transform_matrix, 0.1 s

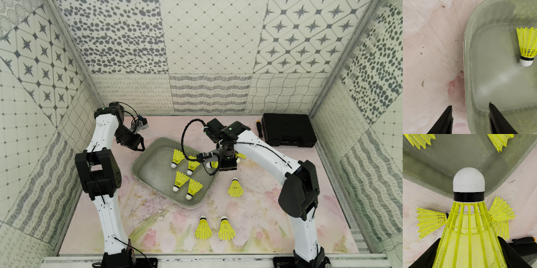R 357 -52 133, 21 -5 -98, 98 8 21, 62. L 455 328 104, 10 -30 -95, -50 -84 21, 42. Camera -104 49 878, 64 0 -77, -1 -100 0
right matrix: -0.069 0.975 0.210 0.357 0.996 0.080 -0.045 -0.052 -0.061 0.206 -0.977 0.133; gripper: 0.062
left matrix: 0.858 -0.502 0.103 0.455 -0.454 -0.838 -0.304 0.328 0.239 0.214 -0.947 0.104; gripper: 0.042

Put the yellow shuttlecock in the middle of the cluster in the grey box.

right matrix: -0.320 0.909 0.266 0.365 0.936 0.347 -0.058 -0.034 -0.145 0.230 -0.962 0.124; gripper: 0.056
left matrix: 0.858 -0.503 0.104 0.455 -0.454 -0.838 -0.304 0.328 0.240 0.214 -0.947 0.104
